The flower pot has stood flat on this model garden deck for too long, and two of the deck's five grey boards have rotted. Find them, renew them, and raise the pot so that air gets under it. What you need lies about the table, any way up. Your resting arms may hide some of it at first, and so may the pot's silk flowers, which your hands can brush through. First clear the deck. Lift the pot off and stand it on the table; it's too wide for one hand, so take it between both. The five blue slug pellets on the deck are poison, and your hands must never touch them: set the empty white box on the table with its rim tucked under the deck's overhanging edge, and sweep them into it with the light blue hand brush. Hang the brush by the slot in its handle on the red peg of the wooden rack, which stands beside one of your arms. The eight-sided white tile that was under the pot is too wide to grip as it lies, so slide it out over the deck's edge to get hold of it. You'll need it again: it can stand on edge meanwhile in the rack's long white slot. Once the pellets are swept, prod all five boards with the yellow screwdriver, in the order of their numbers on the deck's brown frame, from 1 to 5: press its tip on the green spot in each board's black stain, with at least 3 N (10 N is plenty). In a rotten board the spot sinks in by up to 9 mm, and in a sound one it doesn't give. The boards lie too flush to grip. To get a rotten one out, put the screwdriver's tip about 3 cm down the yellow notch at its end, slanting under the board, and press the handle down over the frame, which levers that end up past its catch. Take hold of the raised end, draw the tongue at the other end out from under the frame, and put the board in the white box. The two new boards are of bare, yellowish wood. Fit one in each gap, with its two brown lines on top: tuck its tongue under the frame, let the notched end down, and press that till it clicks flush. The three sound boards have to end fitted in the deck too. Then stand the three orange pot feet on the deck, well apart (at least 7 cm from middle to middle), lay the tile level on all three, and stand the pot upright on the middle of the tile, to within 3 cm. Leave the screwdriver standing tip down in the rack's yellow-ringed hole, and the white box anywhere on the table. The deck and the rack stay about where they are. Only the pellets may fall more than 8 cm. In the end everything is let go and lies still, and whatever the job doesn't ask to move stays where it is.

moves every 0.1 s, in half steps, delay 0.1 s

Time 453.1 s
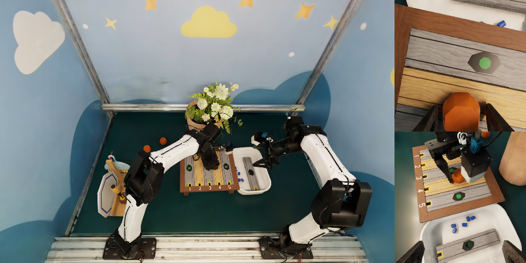C550 R563671356431571514521500598091 L524699362539592510526499403053

hold
hold
L500460500
L500422500
L476410509500492500500
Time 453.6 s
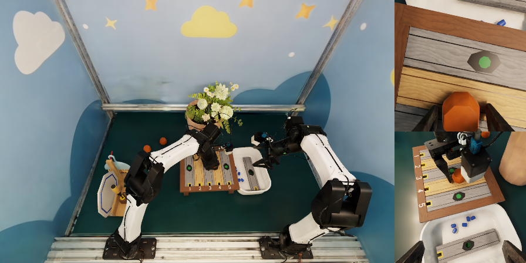C550 R563671356431571514521500598091 L524699362538592509526499403053

L449418517500484500500
L437452507495484504500
L419462516497478504500
L413460521502476499500
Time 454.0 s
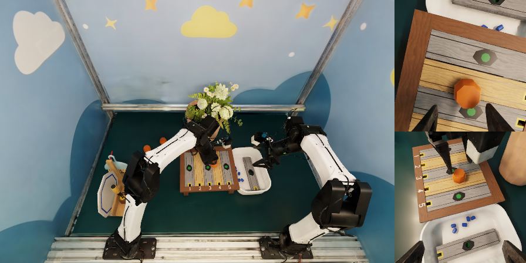C550 R563671356431571514521500598091 L520690364537592510530498405053

L404462525505474497500
L429466518505480497500
L433470522507480497500
L432476525507478497500
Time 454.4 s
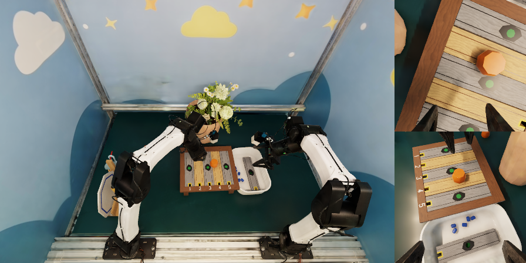C550 R563671356431571514521500598091 L507688368535593514542497409053

L418480527505476497500
L435474526507480497500
L432472529509478496500
L431476528510478498500
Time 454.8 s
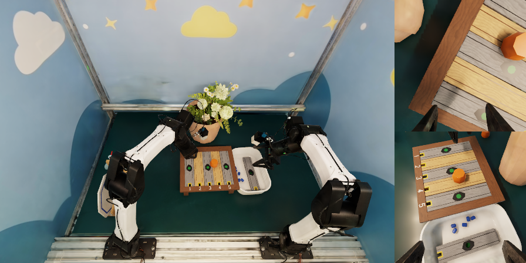C550 R563671356431571514521500598091 L496689371533593516552497415053

L419480529510476498500
L437478525510482498500
L433478527510480498500
L431480528510478498500
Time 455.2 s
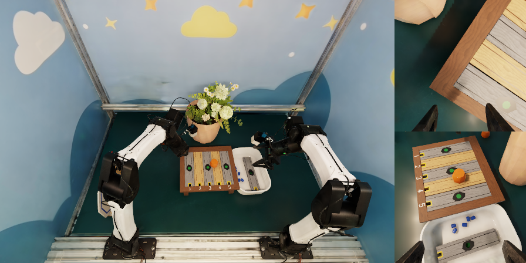C550 R563671356431571514521500598091 L485690375530593520561497421053

L419482529510476498500
L436480523510480498500
L433480527510480498500
L431482528510478498500
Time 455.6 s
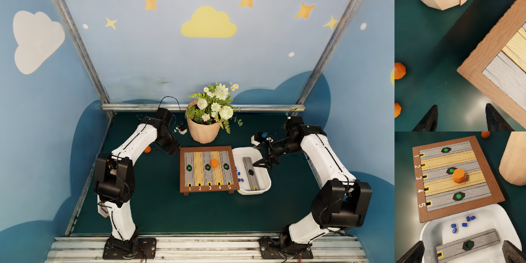C550 R563671356431571514521500598091 L475691378528593523569497428053

L421484528508476498500
L435484522508480498500
L434486524508480498505
L431492523509480500505
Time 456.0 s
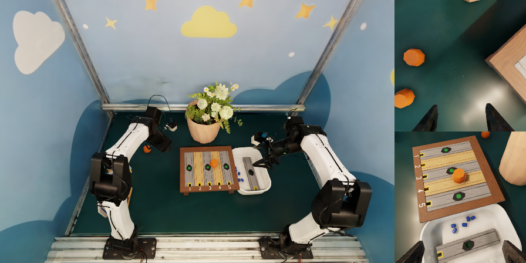C550 R563671356431571514521500598091 L464692383525593527577498437054

L421496528507476501500
L437496521506482499500
L432500525504480500500
L431510528504480500500
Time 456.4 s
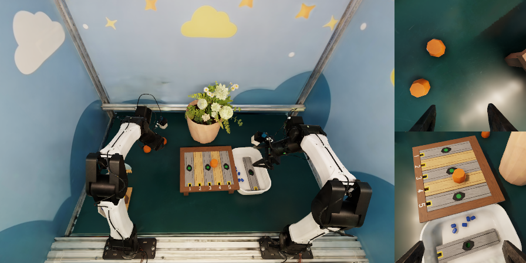C550 R563671356431571514521500598091 L453693386522592531584498445057

L420518531503476501500
L438514527503480501500
L439516526503482501500
L448512526505484502500
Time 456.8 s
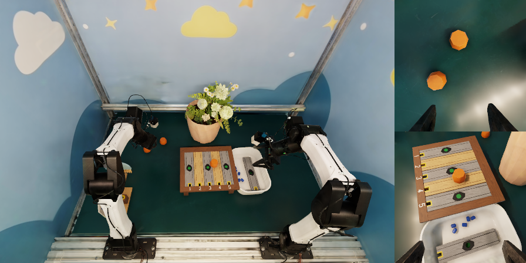C550 R563671356431571514521500598091 L443696388519593533589498454057

L449512528507484501500
L451512527507486501500
L457508522505488502500
L473514517503492501500
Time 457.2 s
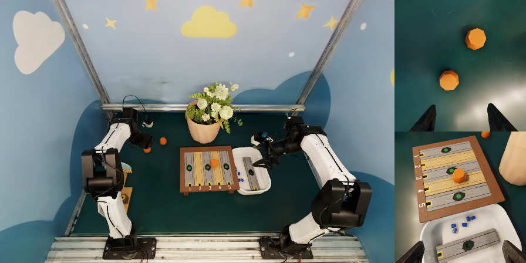C550 R563671356431571514521500598091 L437699391517592535592498460057

L484514514503494501500
L487514515504496500500
L488514512505496502500
L487518510
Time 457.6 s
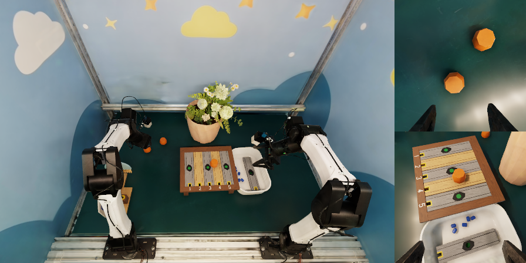C550 R563671356431571514521500598091 L435701392516592535592498462057

L488522508
L488522508
L487516506
L488510503
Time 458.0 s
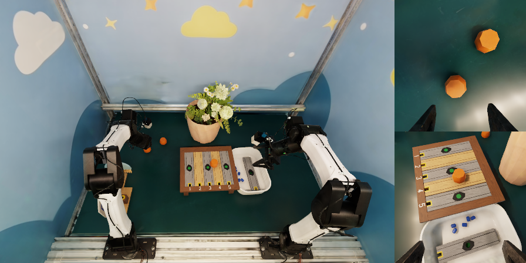C550 R563671356431571514521500598091 L435704394516592536593499462057

L488506503
L487504501
L489504501
L489504501
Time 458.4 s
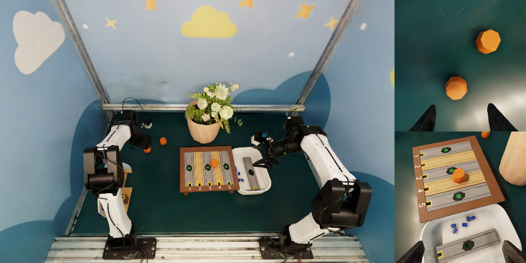C550 R563671356431571514521500598091 L435704394516592537593499462057

L491504500
L493504499
L496502500
hold
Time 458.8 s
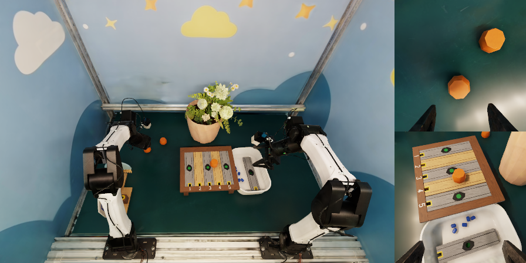C550 R563671356431571514521500598091 L434704394515592537593500463057

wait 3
L502520504
L502542508
L502562510
L502570510499498498500
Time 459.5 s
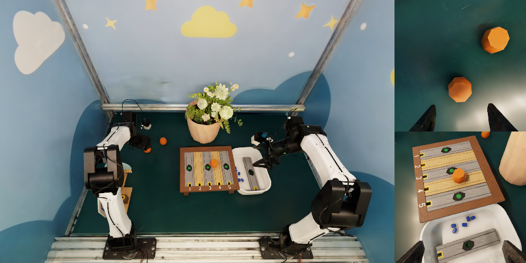C550 R563671356431571514521500598091 L434706394515592537593500464057

L502564514
L502556519
L502532519506500499500
L502514514
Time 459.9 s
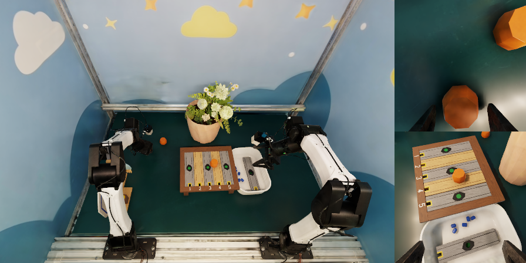C550 R563671356431571514521500598091 L434719395515593535593498464057

L502502510
L504502503
L504502498500500500460
L504504498500500500460
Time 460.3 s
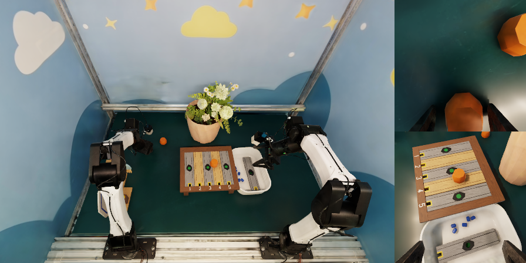C550 R563671356431571514521500598091 L433720397515592537593500464048

L504502498500500500461
L503502496498500501464
L503502496498500501464
L501502497498500501464
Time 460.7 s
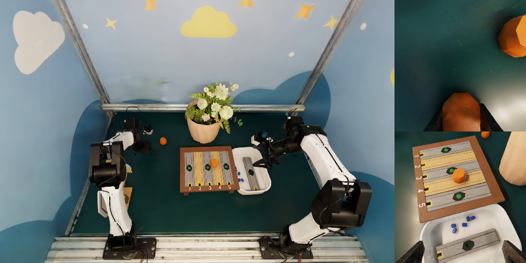C550 R563671356431571514521500598091 L433720397514592538594500465037

L498476496
L498450496
L498426496
L500400500
L499404507
L501416511509500500490
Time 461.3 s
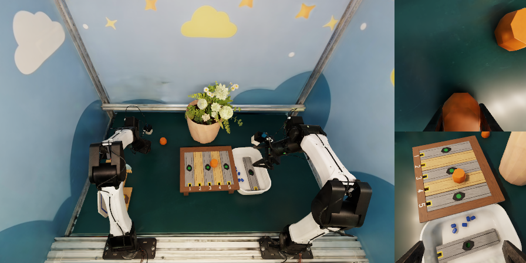C550 R563671356431571514521500598091 L433717395514593533594498465037

L502436508509500500490
L501450506507500501490
L499450512509500500490
L500450513511500499490
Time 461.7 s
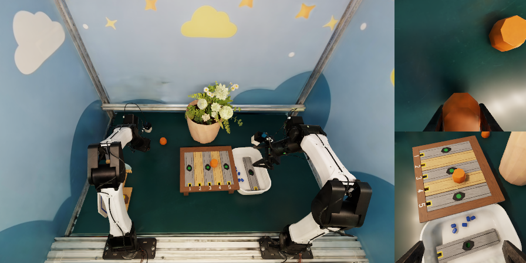C550 R563671356431571514521500598091 L433714395514593533594498465037

L499452516512500501490
L501462513509500500490
L502480508
hold
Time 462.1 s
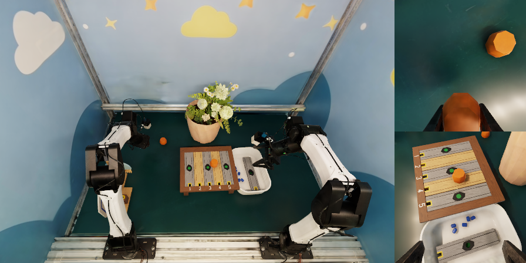C550 R563671356431571514521500598091 L433707397514592537594500465037

L500510496
L500510496
L501508497
L501508497
L501508497
L501508497
L501508497
L501508497
L501508497
L522494481498510501490
L543482464498518501490
L565470450500526500490
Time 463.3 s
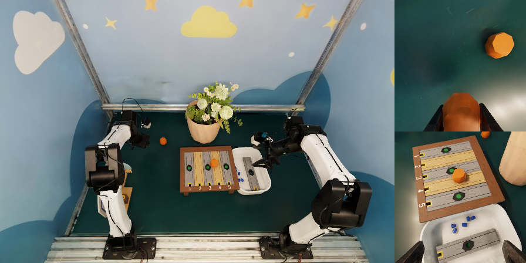C550 R563671356431571514521500598091 L434707396514592536594500465037

L558460460502524499490
L559452461505526497490
L559458457504526498490
L568464442502530499490
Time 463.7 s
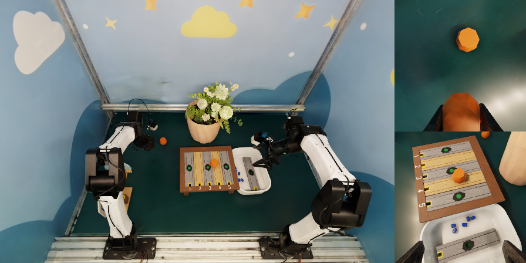C550 R563671356431571514521500598091 L442704391518592535590499456037

L559470452500526500490
L561470452502528499490
L560472450502528499490
L569472439500532500490
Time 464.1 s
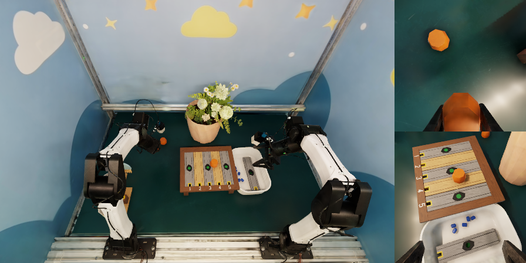C550 R563671356431571514521500598091 L451699384522592533584499446037

L558474453502528499490
L559474452502528499490
L560478448499528498490
L568478437499530498490
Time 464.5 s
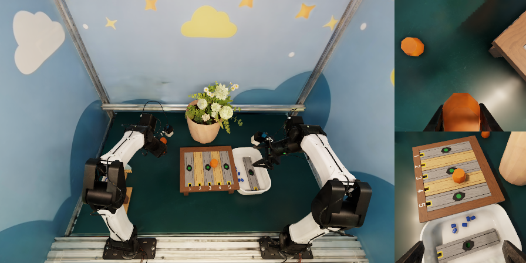C550 R563671356431571514521500598091 L461696377526592530576500435037

L558480449499526498490
L557480447501526497490
L557480447502528499490
L566480438500532500490
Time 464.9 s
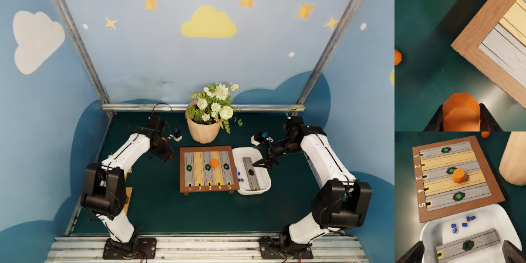C550 R563671356431571514521500598091 L471693370529592526567499426037

L555482448500526500490
L555484448499526498490
L556486445499526498490
L566486438499530498490
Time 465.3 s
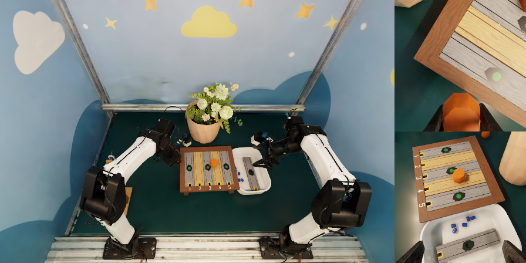C550 R563671356431571514521500598091 L481691362532592522557500418037

L552486447502526499490
L552490447501526497490
L552494447499526498490
L556498445500528500490
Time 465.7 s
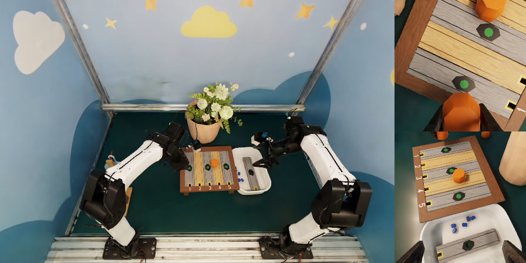C550 R563671356431571514521500598091 L490690355535592518546500411037

L550498450500526500490
L537510461499520498490
L523520474499514498490
L520526477501512497490
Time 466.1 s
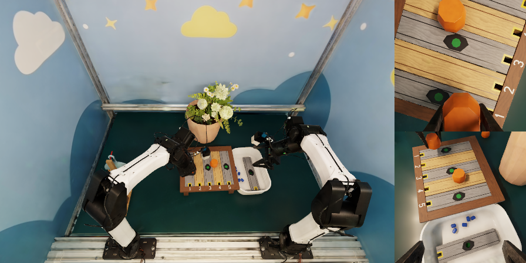C550 R563671356431571514521500598091 L498691348536592513536499407037

L518516487503510496490
L517514494505508496490
L512512501505506496490
L509516500503506496490
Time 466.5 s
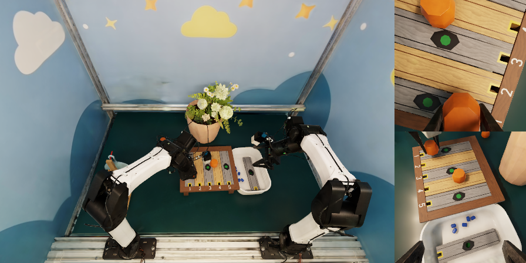C550 R563671356431571514521500598091 L499694346536592511534498406037

L509518500503506496490
L509520500503506496490
L509522500503506496490
L509518500501506497490
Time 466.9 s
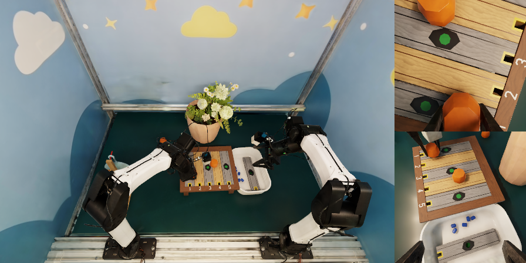C550 R563671356431571514521500598091 L499696346537592512534499406037

L509512500501506497490
L509510500501506497490
L508510498
L508510498
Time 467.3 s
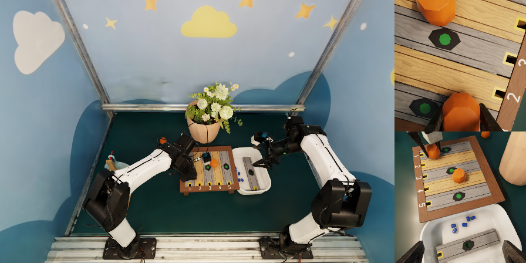C550 R563671356431571514521500598091 L499697346537592513534499406037

L505510497
L505510497
L503506496
hold
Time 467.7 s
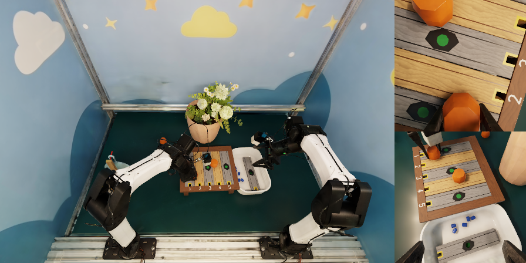C550 R563671356431571514521500598091 L500698346538592512532499405037

hold
hold
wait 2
L500500500501500502518
L500500500501500502518
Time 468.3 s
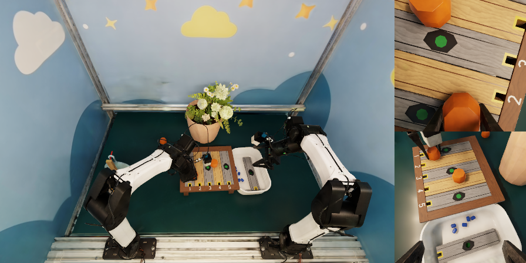C550 R563671356431571514521500598091 L500698346538592512531499405037

L500500500501498502516
hold
hold
hold
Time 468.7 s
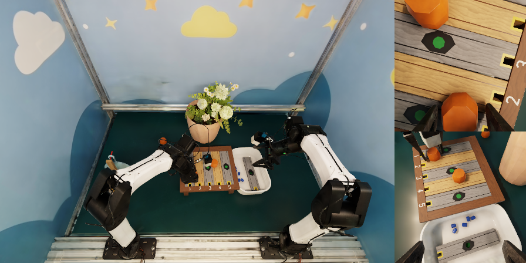C550 R563671356431571514521500598091 L500698346538592511531499405053

L497462504
L495424504
L481412526504490498500
L464418546505484496500
L452446540501482497500
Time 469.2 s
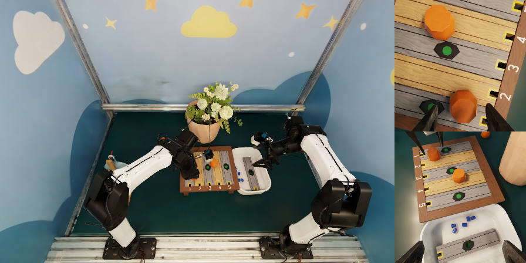C550 R563671356431571514521500598091 L501691348539591513532500405053

L442464547501478497500
L446474554504478494500
L444480564506476493500
L460480552506482493500
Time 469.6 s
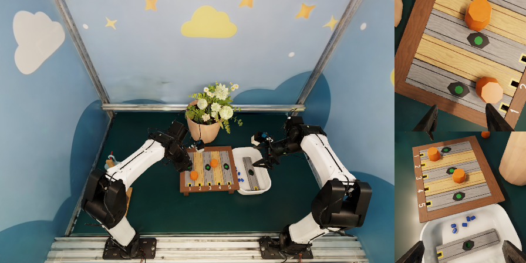C550 R563671356431571514521500598091 L491688356537591518544500410053

L465482558507484490500
L467488566508482489500
L459492579508478489500
L467490566508482489500
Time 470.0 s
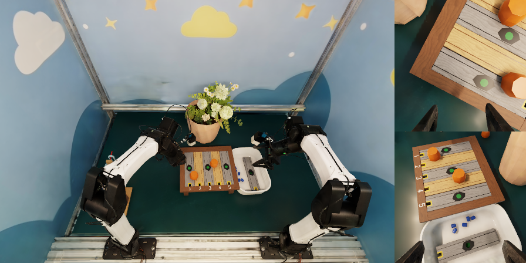C550 R563671356431571514521500598091 L484688364536590523553501415053

L468488568510482489500
L465488572510480489500
L457490582512478488500
L466490569510480489500
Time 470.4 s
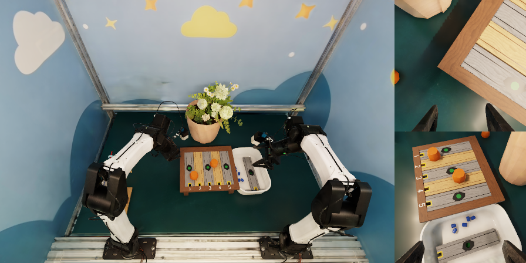C550 R563671356431571514521500598091 L478690371535589527560501420053

L466492569510480489500
L466492573510480489500
L457496584512476488500
L464492570511480490500
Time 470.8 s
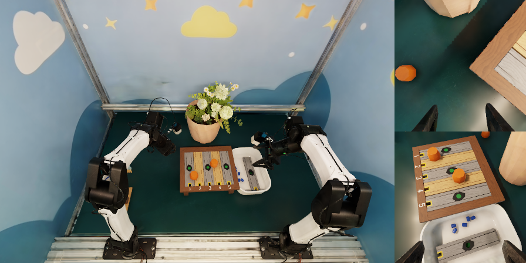C550 R563671356431571514521500598091 L470693382534588534569501428053

L461494569511480490505
L462494575511480490505
L452500586513476490500
L460500570511480490500
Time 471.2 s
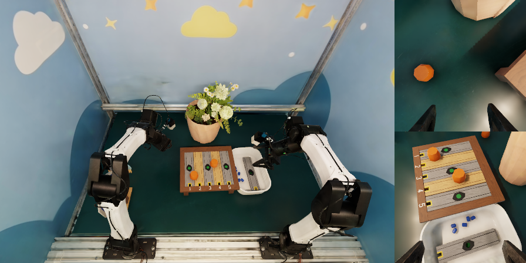C550 R563671356431571514521500598091 L464695389533586538576501434057

L462504564511480490500
L470502563511482490500
L471502566512484492500
L471502562510484493500
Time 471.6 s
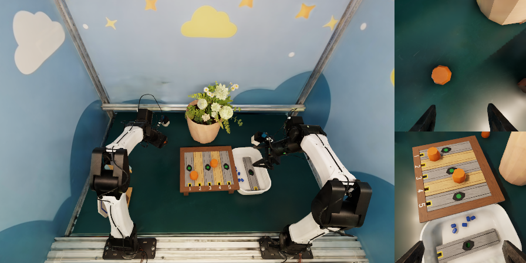C550 R563671356431571514521500598091 L457700398530585543582500443057

L475496549510488493500
L484496541511490495500
L492498535509494496500
L495502531509496496500
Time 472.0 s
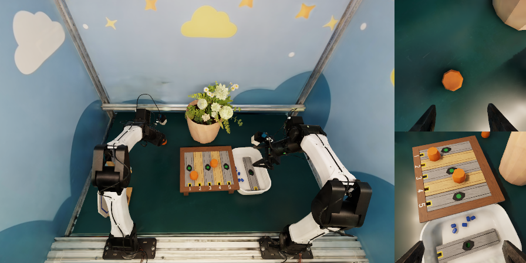C550 R563671356431571514521500598091 L454702402529584546585499447057

L495508527507496497500
L497506526505496497500
L496508524505496497500
L497512521503496496500
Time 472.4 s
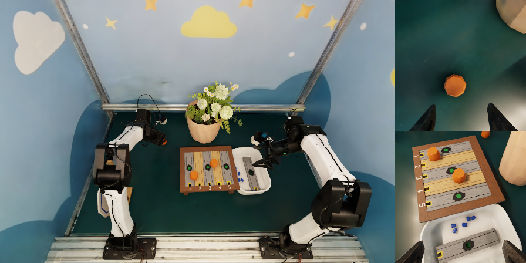C550 R563671356431571514521500598091 L454704404529583548585500448057

L496506520505496497500
L495498518505496497500
L496494515505498497500
L494494511
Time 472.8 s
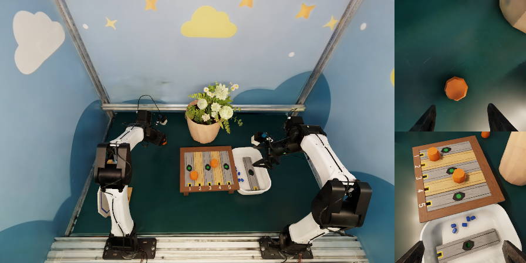C550 R563671356431571514521500598091 L454706405529583548586499449057

L496496511
L496496511
L495496509
L495496509
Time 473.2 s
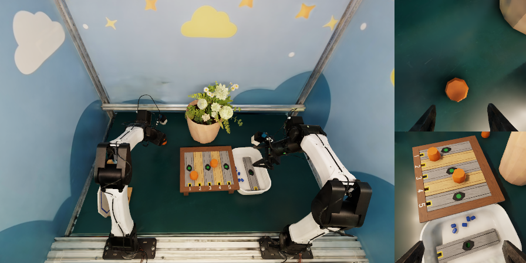C550 R563671356431571514521500598091 L454706406529582549586500449057

L496498506
L500496504
L503494505
L502492504
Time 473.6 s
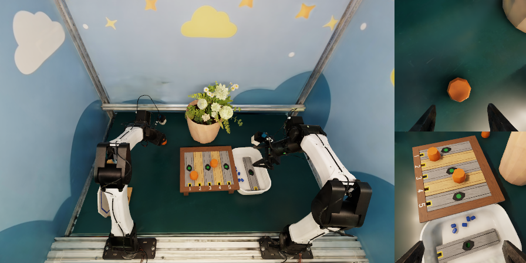C550 R563671356431571514521500598091 L453706406529582549586499450057

L502494504
hold
hold
hold
